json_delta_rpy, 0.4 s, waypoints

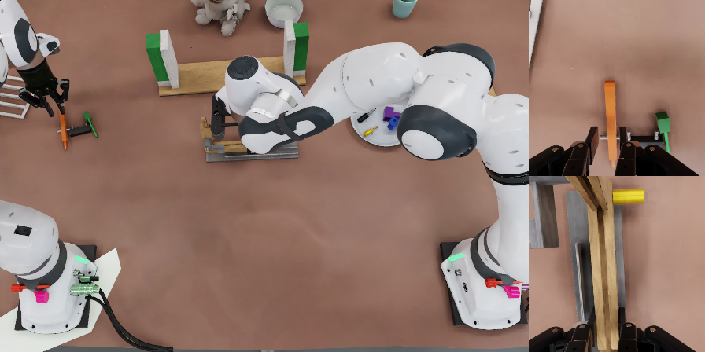R 345 35 20, -1 -1 -100, 100 1 -1, 24. L 447 591 53, -25 -6 -97, 24 -97 0, 27. Camera -298 -1 1232, 41 1 -91, -1 -100 -1

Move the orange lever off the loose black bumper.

{"right": {"position": {"x": 0.2, "y": 0.3, "z": 0.0}, "rotation": {"roll": 0.0, "pitch": 0.0, "yaw": -0.1}, "grip": 0.00}, "left": {"position": {"x": -7.4, "y": -2.8, "z": -35.0}, "rotation": {"roll": -0.5, "pitch": -0.4, "yaw": 0.5}, "grip": 0.31}}
